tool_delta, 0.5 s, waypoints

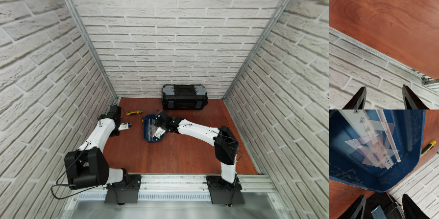R -29 674 393, -35 80 49, -80 -53 29, 52. L -362 655 333, -50 85 15, 31 34 -89, 55. Camera 799, 1 78 63, 100 -1 0

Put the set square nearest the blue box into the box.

R456477489502495512535 L500500501500500501501
